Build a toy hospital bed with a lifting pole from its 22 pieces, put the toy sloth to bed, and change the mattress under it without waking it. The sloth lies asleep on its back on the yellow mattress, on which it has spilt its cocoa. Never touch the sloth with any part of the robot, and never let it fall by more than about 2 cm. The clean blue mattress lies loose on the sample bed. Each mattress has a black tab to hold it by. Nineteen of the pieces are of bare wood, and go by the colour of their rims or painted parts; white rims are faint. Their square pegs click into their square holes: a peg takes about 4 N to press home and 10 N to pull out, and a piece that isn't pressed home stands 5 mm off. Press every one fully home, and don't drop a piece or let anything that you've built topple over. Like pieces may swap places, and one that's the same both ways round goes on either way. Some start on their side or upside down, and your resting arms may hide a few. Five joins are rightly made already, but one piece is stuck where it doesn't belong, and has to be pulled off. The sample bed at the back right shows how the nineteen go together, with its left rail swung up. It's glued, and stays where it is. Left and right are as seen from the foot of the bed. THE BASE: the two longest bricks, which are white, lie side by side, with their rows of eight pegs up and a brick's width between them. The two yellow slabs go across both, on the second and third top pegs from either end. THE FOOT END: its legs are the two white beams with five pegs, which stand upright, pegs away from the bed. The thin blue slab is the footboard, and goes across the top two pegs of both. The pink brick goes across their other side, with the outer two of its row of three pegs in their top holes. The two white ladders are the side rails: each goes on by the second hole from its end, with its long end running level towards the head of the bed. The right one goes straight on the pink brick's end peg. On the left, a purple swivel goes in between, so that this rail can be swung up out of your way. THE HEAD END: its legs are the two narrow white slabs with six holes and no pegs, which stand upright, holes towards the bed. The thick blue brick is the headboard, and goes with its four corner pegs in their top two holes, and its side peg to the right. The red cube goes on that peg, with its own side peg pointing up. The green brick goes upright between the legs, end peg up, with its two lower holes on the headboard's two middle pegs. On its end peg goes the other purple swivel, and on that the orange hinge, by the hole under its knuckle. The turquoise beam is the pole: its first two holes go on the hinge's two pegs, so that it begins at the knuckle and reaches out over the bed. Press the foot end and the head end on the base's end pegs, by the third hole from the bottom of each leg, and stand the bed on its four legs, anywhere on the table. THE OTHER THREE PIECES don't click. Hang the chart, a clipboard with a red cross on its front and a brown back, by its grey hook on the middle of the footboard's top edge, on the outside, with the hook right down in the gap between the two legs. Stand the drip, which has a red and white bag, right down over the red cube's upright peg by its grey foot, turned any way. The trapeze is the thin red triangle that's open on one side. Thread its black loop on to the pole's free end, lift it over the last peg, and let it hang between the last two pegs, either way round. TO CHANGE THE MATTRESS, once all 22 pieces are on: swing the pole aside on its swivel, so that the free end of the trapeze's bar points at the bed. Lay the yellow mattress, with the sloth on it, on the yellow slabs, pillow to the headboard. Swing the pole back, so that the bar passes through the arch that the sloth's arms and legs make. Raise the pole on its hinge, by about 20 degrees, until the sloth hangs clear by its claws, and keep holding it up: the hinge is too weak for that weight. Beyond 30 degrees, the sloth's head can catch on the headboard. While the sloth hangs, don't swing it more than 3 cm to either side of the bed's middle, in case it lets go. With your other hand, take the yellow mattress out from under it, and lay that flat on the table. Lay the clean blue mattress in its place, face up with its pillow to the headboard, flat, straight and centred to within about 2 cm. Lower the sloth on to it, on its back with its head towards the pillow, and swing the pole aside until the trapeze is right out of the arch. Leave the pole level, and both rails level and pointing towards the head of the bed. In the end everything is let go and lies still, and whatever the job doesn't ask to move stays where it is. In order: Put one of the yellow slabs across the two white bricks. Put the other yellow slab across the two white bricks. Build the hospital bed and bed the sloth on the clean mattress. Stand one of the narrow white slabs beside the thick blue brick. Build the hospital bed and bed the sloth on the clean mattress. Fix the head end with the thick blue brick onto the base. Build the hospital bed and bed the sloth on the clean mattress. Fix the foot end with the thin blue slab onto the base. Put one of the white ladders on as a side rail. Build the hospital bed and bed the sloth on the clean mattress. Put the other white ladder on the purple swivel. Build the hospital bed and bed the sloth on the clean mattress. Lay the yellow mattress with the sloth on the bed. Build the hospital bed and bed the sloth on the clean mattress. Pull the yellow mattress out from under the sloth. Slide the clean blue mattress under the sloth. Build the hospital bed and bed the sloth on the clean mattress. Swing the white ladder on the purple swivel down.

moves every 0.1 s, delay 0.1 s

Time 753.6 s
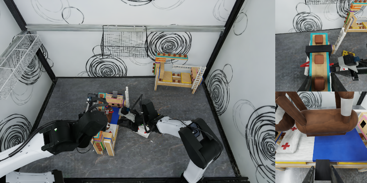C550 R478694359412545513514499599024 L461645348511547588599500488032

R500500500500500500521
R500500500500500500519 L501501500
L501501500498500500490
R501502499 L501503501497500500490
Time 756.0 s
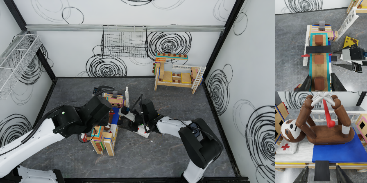C550 R478694359411544513514498599044 L461653350509572569599500488032

R500502499 L501505501494500501490
L501504501495499500490
L501503501496499500490
L501502501497499500490
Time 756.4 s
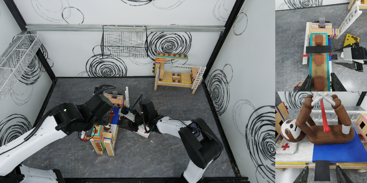C550 R478694359411544513514499599044 L461655351508575566599500488032

L501502501
hold
hold
hold
hold
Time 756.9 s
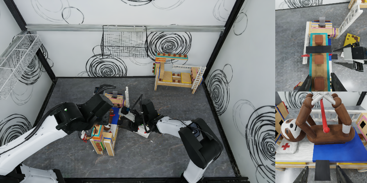C550 R478694359412545513514499599044 L461655351508575565599501488032

hold
hold
hold
hold
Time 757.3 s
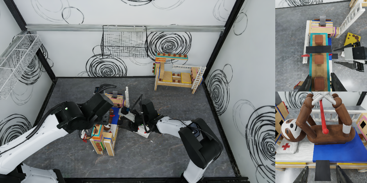C550 R478694359412545513514499599044 L461655351507576564599501488032

hold
R506500498499499499500 L501499501500500499514
R511500496 L501499501500500499510
R518498495499498499500 L500499501500500499509
R522493493
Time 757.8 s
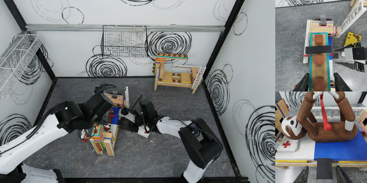C550 R479696358412547512514501599044 L461655351506577564599501489042

R529486492501496501500 L499499501501497498500
R532482488501495501500 L496499500501494498500
R530481497500493501500 L494499500501493498500
R526482507499492500500 L493499500502493499500
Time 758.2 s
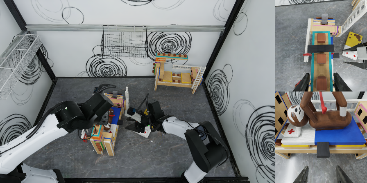C550 R488695358413549512514501599044 L460656350505578563600501491042

R517477529501492505500 L493498501502492499500
R509471545504492511500 L492497502503491499500
R507473552509496517500 L490497502503490499500
R507474552514499522500 L489497502503489499500
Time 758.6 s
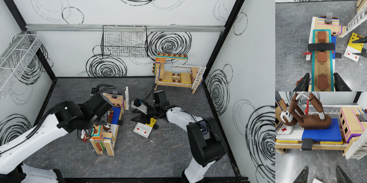C550 R494690369412546510512500599044 L458656350501578563600500497042

R505481544515500520500 L488497501503488500500
R502485541514501517500 L487497501502488500500
R496494526509500511500 L487497500502488500500
R490499516505500507500 L487498500502487500500
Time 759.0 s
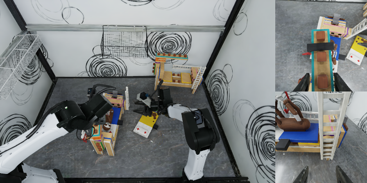C550 R497691383407532517516494599044 L455656349496578562600500507042

R490495507503498505500 L486498499503487500500
R493493502502498504500 L485498499503487500500
R497491502502498503500 L485498499503487500500
R498491502502499503500 L486498498503488500500
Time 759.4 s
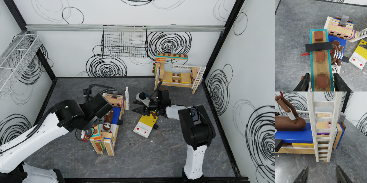C550 R495693385406529517516493598044 L451656349489578562598500518042

R499491502502498502500 L487497498502488501500
R499492502502498502500 L488498498502489501500
R499492501502498502500 L489497498502490501505
R499492501502498502500 L490498498503491501505
